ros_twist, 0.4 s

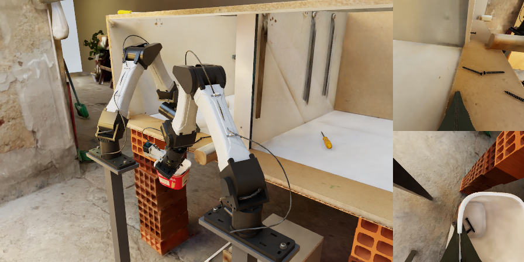R 164 201 -84, 14 60 -79, 92 20 32, 3. L 365 227 32, 18 -91 -36, -98 -20 2, 0. Camera -459 -586 428, 67 67 -33, 70 -71 -1

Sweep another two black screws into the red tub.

right_twist: {linear: {x: 0.001, y: 0.002, z: 0.002}, angular: {x: -0.01, y: -0.01, z: 0.00}}
right_gripper: {position: 0.000}
left_twist: {linear: {x: -0.075, y: -0.057, z: -0.003}, angular: {x: 0.00, y: 0.01, z: -0.10}}
left_gripper: {position: 0.000}
